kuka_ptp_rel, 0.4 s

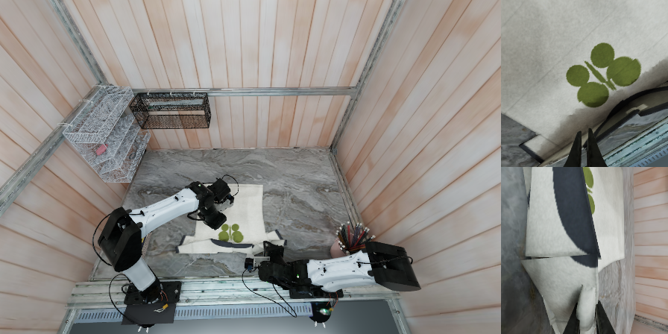R joints 84 56 8 -4 51 -31, 148 -126 56, 80 32 -50, 55 -8 83, 14. L joints -44 99 75 -63 6 -2, 222 73 92, -4 -11 -99, -66 -74 10, 6. Camera -128 -61 900, 63 -1 -77, -3 -100 -1

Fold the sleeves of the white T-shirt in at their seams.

R: PTP_REL {A1 0.00, A2 0.04, A3 0.00, A4 0.06, A5 0.00, A6 0.01}
R: GRIP(12.8)
L: PTP_REL {A1 0.16, A2 0.29, A3 0.20, A4 0.25, A5 0.27, A6 -0.32}
L: GRIP(5.7)
